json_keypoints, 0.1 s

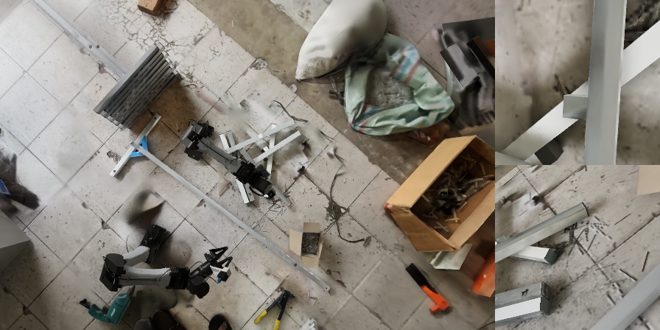R 373 -116 225, 51 76 -40, 62 -64 -44, 60. L 379 266 154, 36 16 -92, -37 -88 -30, 14. Camera 326 233 1392, -3 4 -100, 91 42 -1
{"right": {"points": [311.9, -208.2, 273.3, 347.6, -90.7, 243.1, 397.7, -142.3, 207.7]}, "left": {"points": [335.9, 247.2, 264.8, 372.6, 251.2, 149.4, 385.3, 281.0, 159.4]}}

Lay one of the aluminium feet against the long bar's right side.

{"right": {"points": [311.7, -208.2, 274.5, 348.7, -91.0, 244.6, 398.9, -142.9, 210.1]}, "left": {"points": [332.5, 273.6, 271.6, 344.6, 247.2, 149.2, 374.4, 315.3, 160.6]}}
